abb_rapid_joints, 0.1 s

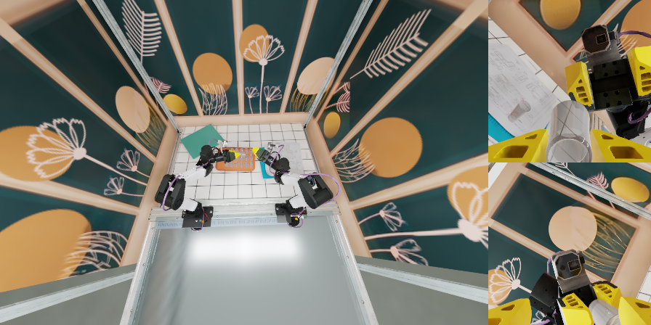R joints 28 81 24 77 -29 76, 295 -74 277, 53 79 30, 49 0 -87, 51. L joints -23 84 40 41 55 -42, 295 30 243, 20 -98 -3, -71 -17 69, 25. Camera -167 -11 946, 49 0 -87, -3 -100 -2
T_ROB_R: MoveAbsJ [27.8,80.6,23.8,77.0,-29.3,76.3], vmax, fine, tool0;
T_ROB_R: g_MoveTo 51.3;
T_ROB_L: MoveAbsJ [-23.0,83.9,40.4,41.2,54.9,-41.6], vmax, fine, tool0;
T_ROB_L: g_MoveTo 25.0;

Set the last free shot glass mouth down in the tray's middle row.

T_ROB_R: MoveAbsJ [27.2,78.5,24.4,76.7,-29.3,76.4], vmax, fine, tool0;
T_ROB_R: g_MoveTo 51.9;
T_ROB_L: MoveAbsJ [-18.5,85.9,53.8,3.5,61.1,-10.2], vmax, fine, tool0;
T_ROB_L: g_MoveTo 10.7;
